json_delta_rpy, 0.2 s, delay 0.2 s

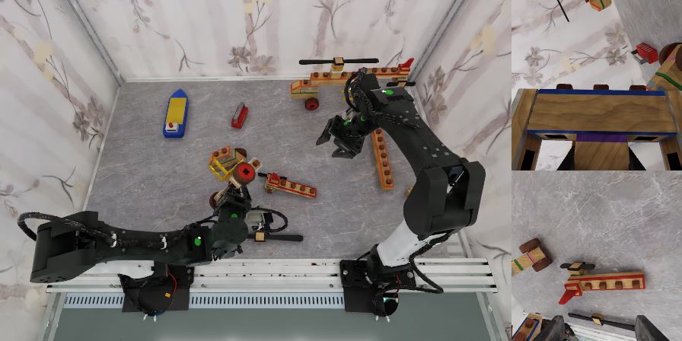R 321 -174 165, 7 46 -89, -39 -80 -45, 57. L 204 77 183, 99 -14 -10, -3 45 -89, 31. Camera -127 9 879, 47 2 -88, 1 -100 -2

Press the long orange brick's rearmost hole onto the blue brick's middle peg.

{"right": {"position": {"x": -3.9, "y": -27.1, "z": -9.8}, "rotation": {"roll": -3.3, "pitch": -2.4, "yaw": 1.8}}, "left": {"grip": 0.00}}
